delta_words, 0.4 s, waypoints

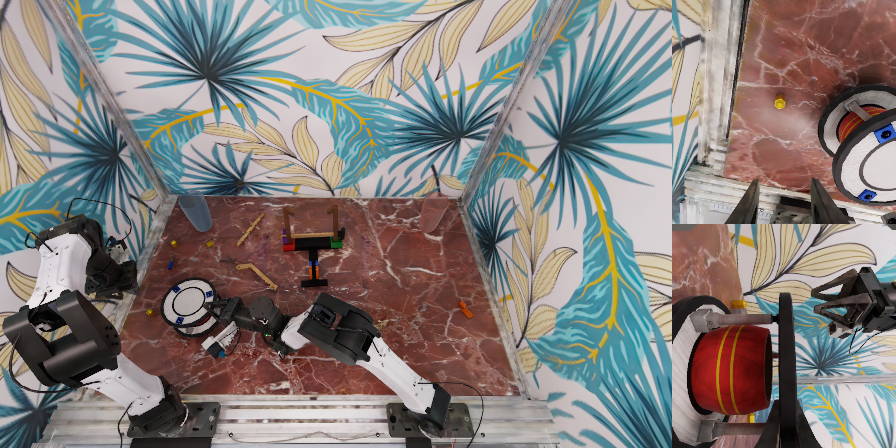R -329 816 362, -96 -1 27, 0 -100 -1, 9. L -519 754 370, 0 100 0, 96 0 29, 36. Camera 911, 2 78 63, 100 -2 0

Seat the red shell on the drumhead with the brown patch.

R right 1 down 14 away 2 tipright 1 close 9 L right 0 tipaway 0 open 1
